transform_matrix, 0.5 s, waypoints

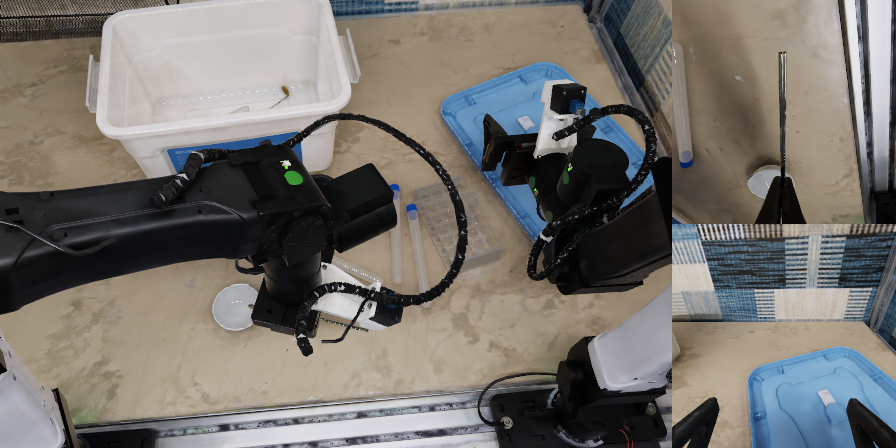R 368 -305 126, 99 4 -12, 3 -100 -3, 94. L 130 21 98, 1 2 -100, -95 32 0, 3. Camera -119 -1 714, 51 -5 -86, -9 -100 0
right matrix: 0.123 0.035 0.992 0.368 -0.028 -0.999 0.038 -0.305 0.992 -0.032 -0.122 0.126; gripper: 0.094
left matrix: -0.318 -0.948 0.006 0.130 -0.948 0.318 0.016 0.021 -0.017 0.000 -1.000 0.098; gripper: 0.003

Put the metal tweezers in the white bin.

right matrix: 0.122 0.034 0.992 0.368 -0.027 -0.999 0.038 -0.305 0.992 -0.032 -0.121 0.126
left matrix: 0.076 -0.962 0.261 0.296 -0.997 -0.077 0.007 0.080 0.013 -0.260 -0.965 0.187; gripper: 0.000
